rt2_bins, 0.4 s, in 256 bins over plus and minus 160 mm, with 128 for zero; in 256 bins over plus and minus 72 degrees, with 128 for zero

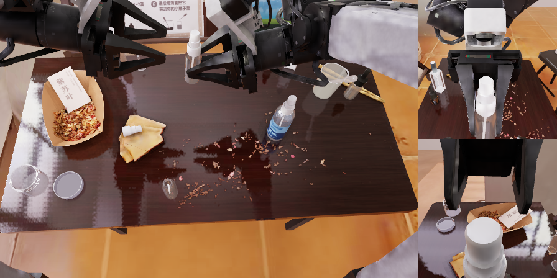R 346 7 188, -4 97 -23, 100 4 -1, 24. L 347 59 235, 0 -97 -23, -100 0 3, 48. Camera 49 -2 551, 42 -2 -91, -3 -100 2

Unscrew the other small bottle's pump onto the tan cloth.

0 128 128 128 128 127 128 218 128 128 129 128 127 128 122
